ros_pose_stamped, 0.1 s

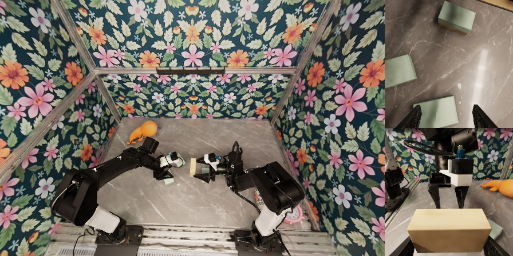R 261 -34 156, 4 100 -5, 100 -4 -2, 75. L 269 103 98, 8 -59 -80, -96 -26 10, 61. Camera -103 -46 853, 67 5 -74, 4 -100 -3
right_pose: {position: {x: 0.2611, y: -0.0335, z: 0.1555}, orientation: {x: -0.526, y: -0.497, z: -0.492, w: 0.484}}
right_gripper: {position: 0.0751}
left_pose: {position: {x: 0.2691, y: 0.1033, z: 0.0977}, orientation: {x: 0.764, y: -0.564, z: 0.217, w: 0.226}}
left_gripper: {position: 0.0608}

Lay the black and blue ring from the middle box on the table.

right_pose: {position: {x: 0.2610, y: -0.0335, z: 0.1553}, orientation: {x: -0.526, y: -0.497, z: -0.492, w: 0.484}}
right_gripper: {position: 0.0724}
left_pose: {position: {x: 0.2631, y: 0.0828, z: 0.1268}, orientation: {x: 0.685, y: -0.577, z: 0.303, w: 0.326}}
left_gripper: {position: 0.0453}
